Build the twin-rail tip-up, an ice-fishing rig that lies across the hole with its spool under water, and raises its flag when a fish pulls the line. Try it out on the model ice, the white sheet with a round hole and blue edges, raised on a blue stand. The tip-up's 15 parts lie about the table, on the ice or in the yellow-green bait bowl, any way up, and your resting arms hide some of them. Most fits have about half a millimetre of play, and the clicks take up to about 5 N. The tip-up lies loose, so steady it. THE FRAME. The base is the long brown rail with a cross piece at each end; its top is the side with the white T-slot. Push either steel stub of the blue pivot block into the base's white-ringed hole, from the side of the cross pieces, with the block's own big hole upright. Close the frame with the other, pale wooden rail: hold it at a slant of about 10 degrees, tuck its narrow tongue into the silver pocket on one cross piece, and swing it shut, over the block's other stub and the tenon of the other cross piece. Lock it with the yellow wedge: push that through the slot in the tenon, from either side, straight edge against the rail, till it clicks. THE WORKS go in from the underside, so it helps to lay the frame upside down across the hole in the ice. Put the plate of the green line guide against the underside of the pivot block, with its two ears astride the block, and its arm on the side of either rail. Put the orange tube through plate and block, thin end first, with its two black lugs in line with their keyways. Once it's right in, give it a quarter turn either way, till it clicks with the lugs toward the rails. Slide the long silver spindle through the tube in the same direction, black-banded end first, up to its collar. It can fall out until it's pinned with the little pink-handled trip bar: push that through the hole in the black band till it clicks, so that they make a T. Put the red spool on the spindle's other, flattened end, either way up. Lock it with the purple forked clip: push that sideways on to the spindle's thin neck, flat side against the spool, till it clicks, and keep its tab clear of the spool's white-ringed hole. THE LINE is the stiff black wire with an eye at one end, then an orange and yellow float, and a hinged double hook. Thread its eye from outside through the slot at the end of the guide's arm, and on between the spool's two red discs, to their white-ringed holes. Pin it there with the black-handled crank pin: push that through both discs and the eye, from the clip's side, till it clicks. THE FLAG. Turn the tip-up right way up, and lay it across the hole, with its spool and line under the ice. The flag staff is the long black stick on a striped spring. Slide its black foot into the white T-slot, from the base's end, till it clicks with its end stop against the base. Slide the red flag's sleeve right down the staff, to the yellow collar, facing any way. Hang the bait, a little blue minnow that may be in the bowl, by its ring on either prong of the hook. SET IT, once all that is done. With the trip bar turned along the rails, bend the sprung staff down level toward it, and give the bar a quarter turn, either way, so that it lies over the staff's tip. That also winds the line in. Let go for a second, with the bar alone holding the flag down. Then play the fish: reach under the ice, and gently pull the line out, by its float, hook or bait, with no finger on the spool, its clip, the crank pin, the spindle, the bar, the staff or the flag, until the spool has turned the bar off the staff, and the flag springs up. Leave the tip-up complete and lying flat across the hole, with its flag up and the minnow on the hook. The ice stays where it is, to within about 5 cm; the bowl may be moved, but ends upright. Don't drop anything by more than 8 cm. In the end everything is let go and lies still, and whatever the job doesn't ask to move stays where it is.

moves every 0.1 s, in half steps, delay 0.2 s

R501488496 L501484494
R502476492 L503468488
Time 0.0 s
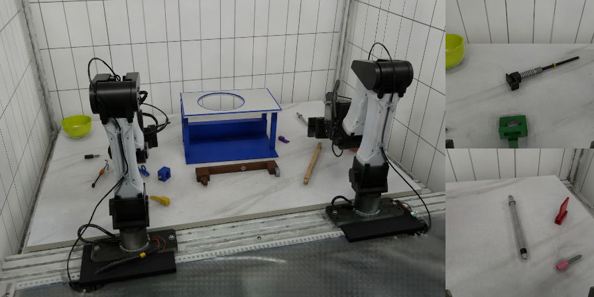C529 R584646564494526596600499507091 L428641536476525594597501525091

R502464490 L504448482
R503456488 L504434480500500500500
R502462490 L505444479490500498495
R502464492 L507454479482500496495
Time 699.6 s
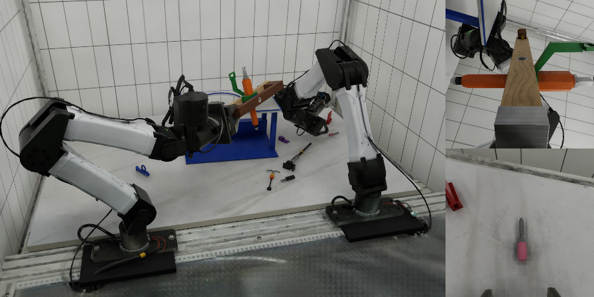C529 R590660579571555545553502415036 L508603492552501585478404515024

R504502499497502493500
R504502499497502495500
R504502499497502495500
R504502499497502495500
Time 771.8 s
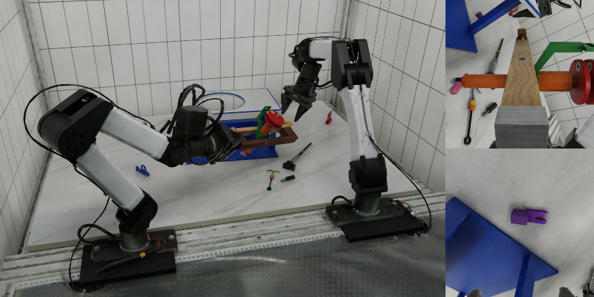C529 R556646573467594496572523434052 L512628497571525566550416478024

R503544505489506493500 L495520497
R501542506489506493500 L495520497
R501540506489506493500 L495520497
R499542504489506493500 L495520497
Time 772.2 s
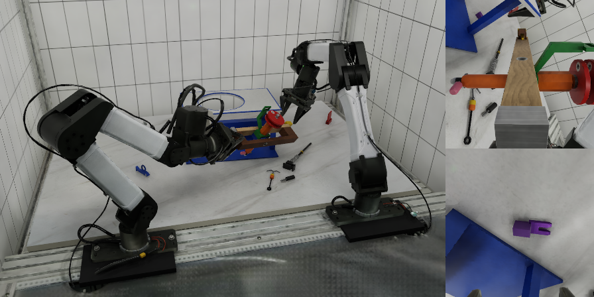C529 R556649575467594495571521433052 L512628497571525566550416478024

R500538498489506493500 L495520497
R501534496489504493500 L497512497
R503530495491504494500 L498508500
R501528494492504492500 L498506500
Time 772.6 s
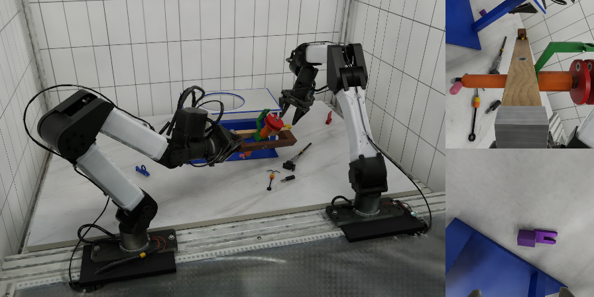C529 R555651576467594495571521432052 L511630497570526566551416479024

R502528492491504494500 L498506500
R504528491491504494500 L498506500
R502528490491504494500 L498506500
R502528490491504494500 L498506500
R502528490489504493500 L500504500
R503528488489504493500
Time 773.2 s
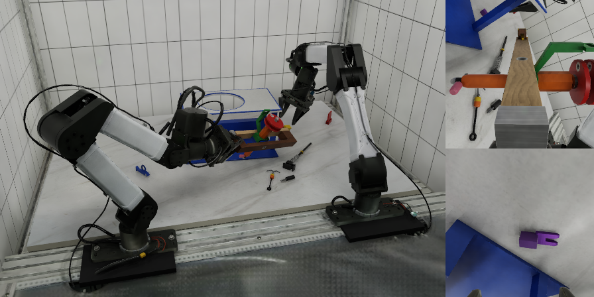C529 R555651577467594495570521432052 L511630497570526566551416479024

R502528490489504493500
R502528490491504494500
R502528492491502494500
R504530491491502494500
R502528490491502494500
R502528490491504494500
R502528490491504494500
R502530490489504493500
R503530488489502493500
R503528488489502493500
R502528490491502494500
R502528492491504494500
R502530490491504494500
R504530491491504494500
R502530490491502494500
R503530488489502493500
R497548487489502493500
R493562486491502494500
R493564486491502494500
R492568482489502493500
R490562488493502494500
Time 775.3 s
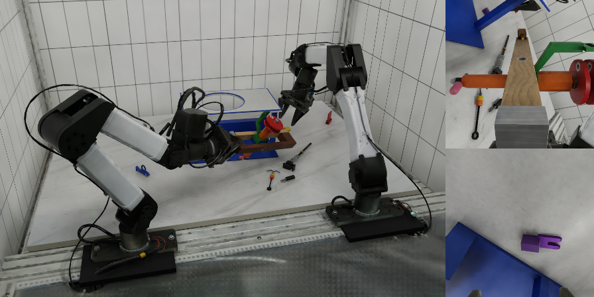C529 R555654577467594495570521432052 L511631497570527566551416480024

R490562488493504494500
R491560484491504494500
R493554486491504494500
R495550487491502494500
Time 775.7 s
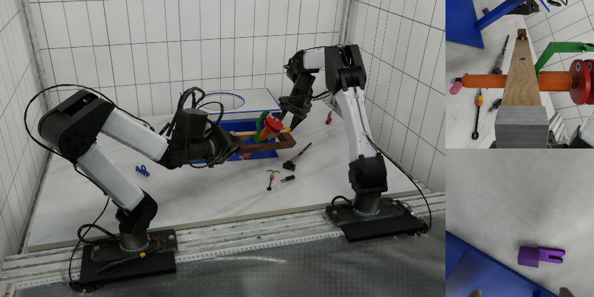C529 R553658576467594496571521432052 L511631497570527566551416480024

R497552485490502492500
R496556481490502492500
R497560479488504491500
R499556479487504493500
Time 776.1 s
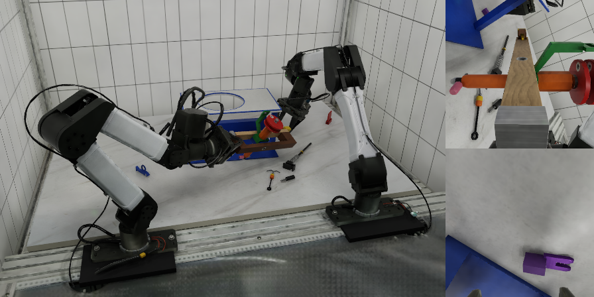C529 R552660577467594497571523433052 L511630497570527566551416480024

R502548482487504493500
R504544482489504493500
R504542480487504493500
R504542480487504493500
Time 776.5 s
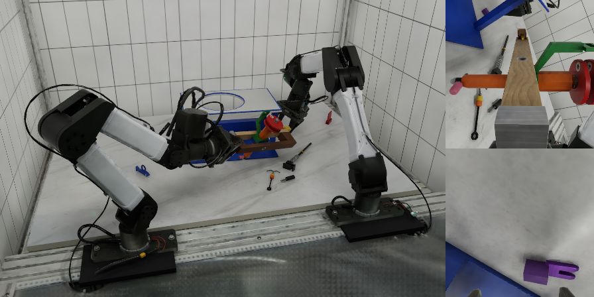C529 R551662577467594497571523433052 L511630497570527566551416480024

R504540480487502493500
R504540480488502491500
R504538480487502493500
R504538480487504493500
R504538480488504491500
R504538480487504493500
R504538480487502493500
R504538480488502491500
R504538480487502493500
R504538480487504493500
R504536480489504493500
R504536480488502491500
R504536480488502491500
R504536480487502493500
R504536480489502493500
R504536482489504493500
R504536480489504493500
R504536480487502493500
R504536480488502491500
R504536480488502491500
R504536480489504493500
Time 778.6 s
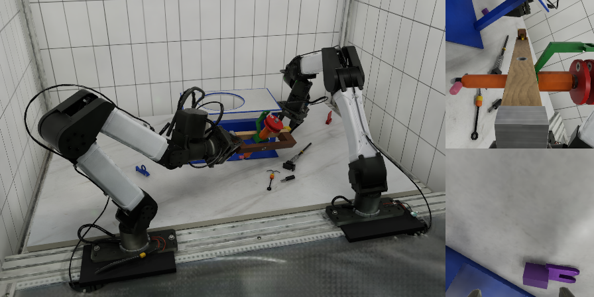C529 R552662577467594497570523433052 L511630497570527566551416480024

R504536482489504493500
R504536480487502493500
R504536480487502493500
R504534480487502493500
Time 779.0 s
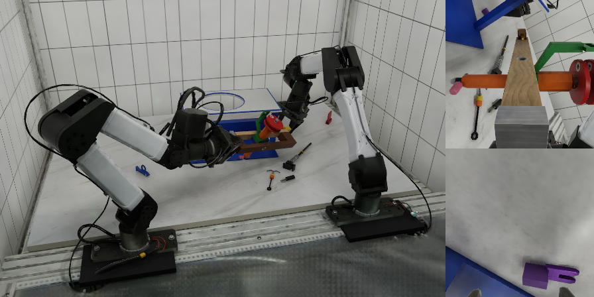C529 R552662577467594497570523433052 L511630497570527566551416480024

R504534482489504493500
R504534482489504493500
R504534482490502492500
R504534480488502491500
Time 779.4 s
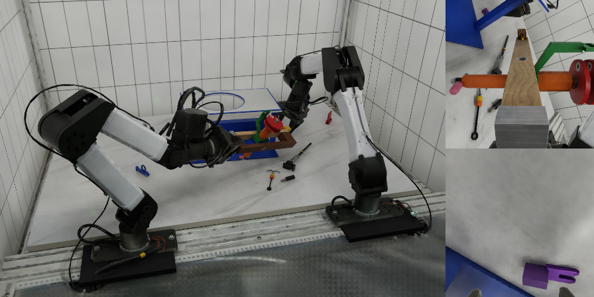C529 R552662577467594497570523433052 L511630497570527566551416480024

R504536480487502493500
R510512482489502493500
R518490484489504493500
R525466487489504493500
R529450490491502494500
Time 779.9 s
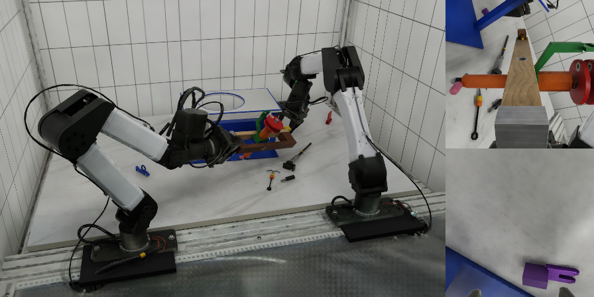C529 R552662577467594497570522433052 L511630497570527566551416480024

R526464485491502494500
R523488479489502493500
R516504473487500493500
R511506478489500493500
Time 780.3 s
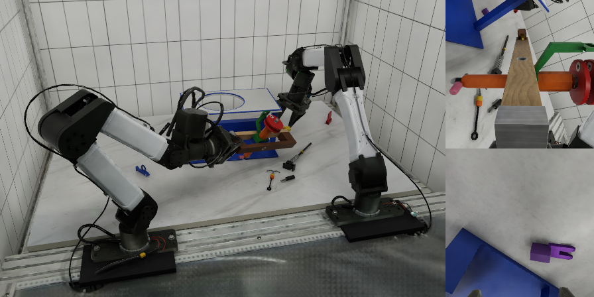C529 R553655578467594497570522432052 L511630497570527566551416480024

R510504484493500494500
R509504488493500494500
R509506488495500495500
R509506488495500495500
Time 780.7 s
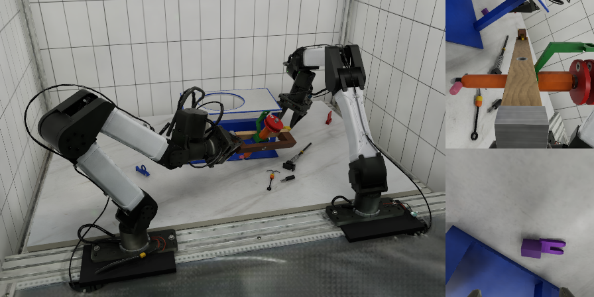C529 R554655577468594495570520432052 L511630497570527566551416480024

R509508488495500495500
R509508488493500494500
R509508488495502495500
R509508488495502495500
R509508488495502495500
R509508488495502495500
R509508488495502495500
R509508488495502495500
R506504491495502495500
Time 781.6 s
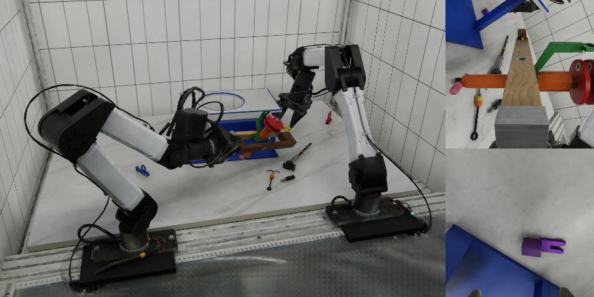C529 R554655577468594495571520432052 L511630497570527566551416480024

R503500495
R503498497
hold
hold
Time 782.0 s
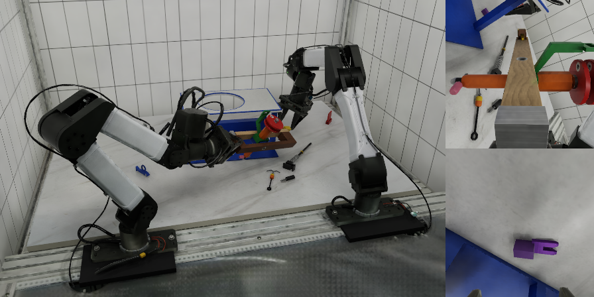C529 R555656576469595493571518432052 L511630497570527566551416480024

hold
R498498500497500497500
R495496503493498494500
R494496507492498490500
R497508505487498487500
R496528491479496485500
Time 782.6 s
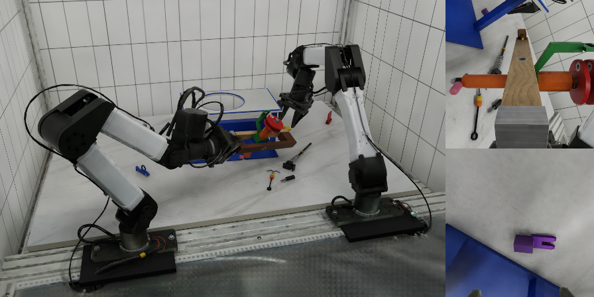C529 R555651578471595495571518432052 L511630497570527566551416480024

R495534485475496484500
R494530480477496485500
R496524481480496487500
R499522479482496488500
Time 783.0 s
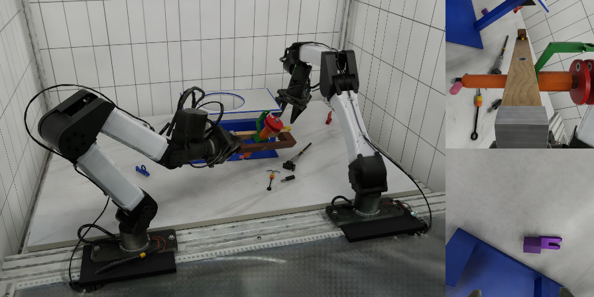C529 R554652580476597490573511432052 L511630497570527566551416480024

R498524481482496490500
R498528483484498490500
R498530483485498493500
R499530475483498494500
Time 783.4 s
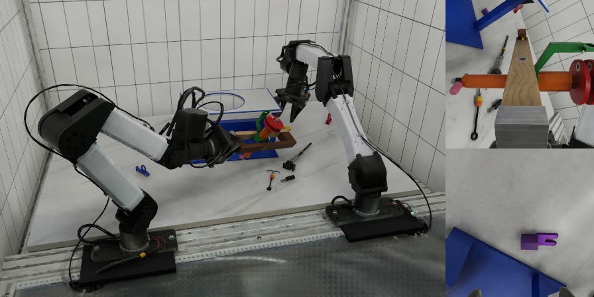C529 R554651580479597488574508433052 L511630497570527566551416480024

R499526479485498495500
R498526481487498495500
R498526483487498495500
R498526483487498495500
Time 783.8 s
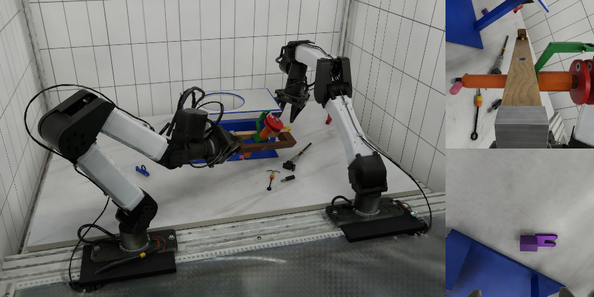C529 R554651579480597487574506433052 L511630497570527566551416480024

R498526483489498495500
R498526483487498495500
R498526483486498497500
R496526483486498497500
R496526483486498497500
R496526483486498497500
R496526483486498497500
R496526483488498497500
R498524483488498497500
R500514484490500498500
R500510484490500498500
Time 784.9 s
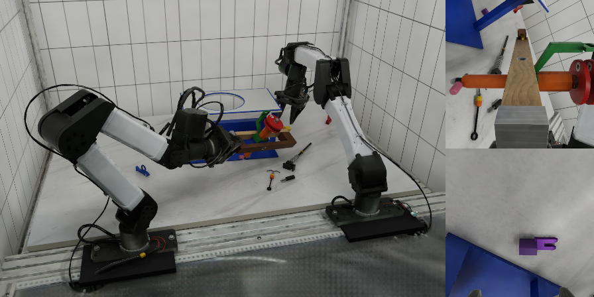C529 R554653579481597485574505433052 L511630497570527566551416480024

R502510484490500498500
R502510484490500498500
R502510484490500498500
R501506486492500498500
R502506484492500498500
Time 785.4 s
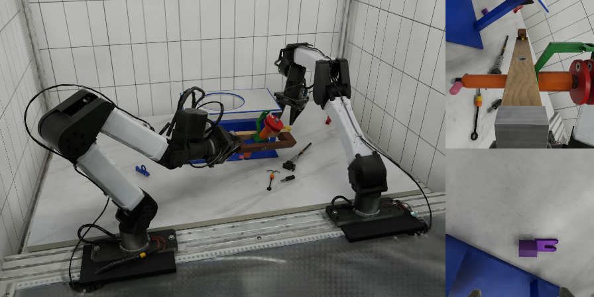C529 R554654579481597485574504433052 L511630497570527566551416480024

R501506486492500498500
R501506486492500498500
R500518482492500498500
R499530479492500498500
R496538481494500499500
R489518502508502502500
R484498517516502504500
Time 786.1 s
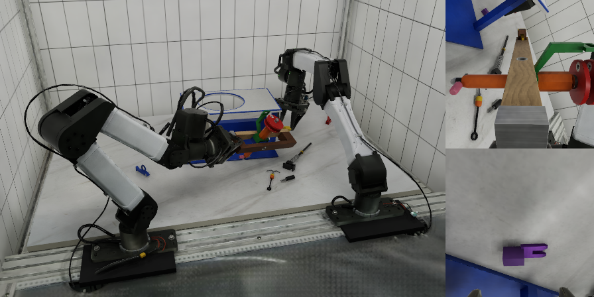C529 R555661573484595474574494433052 L511630497570527566551416480024

R485482523520502504500
R487480522520502504500
R490486516516500504500
R491490514516500504500
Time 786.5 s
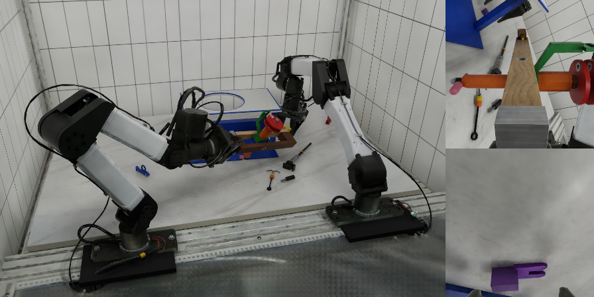C529 R554664573484596475574495433052 L511630497570527566551416480024

R490494516516500504500
R491490514514502503500
R490482518516502504500
R492476519516502504500
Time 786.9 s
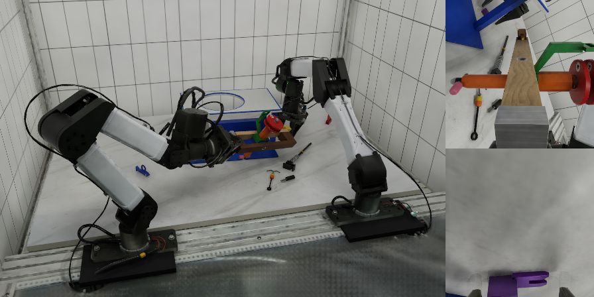C529 R554667572484596475574495433052 L511630497570527566551416480024

R492476517514500503500
R495476515514500503500
R495476515514500503500
R493476515514500503500
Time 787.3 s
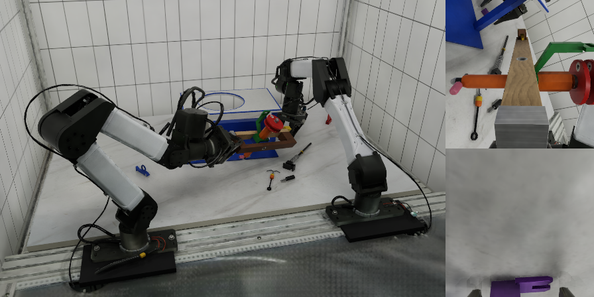C529 R553667573484596476574496432052 L511630497570527566551416480024

R495474515512500503500
R495474515512500503500
R495474515512500503500
R493474515512500503500
R493474515512500503500
R495474515512500503500
R495474515512500503500
R495474515512500503500
R495474515512500503500
R495474515512500503500
R495474515512500503500
R495478513510500502500
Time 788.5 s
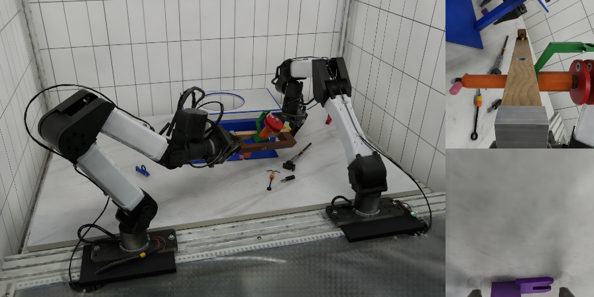C529 R553667573484596477574497432052 L511630497570527566551416480024

R496488509508500502500
R497500505
R500506502
R500508500
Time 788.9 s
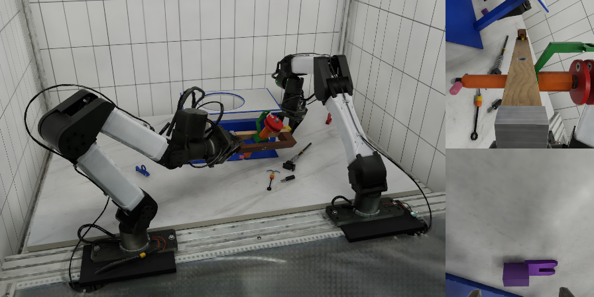C529 R553663575482597482574501432052 L511630497570527566551416480024

R500508498
R501508496
R501508496
R501508496
R501508496
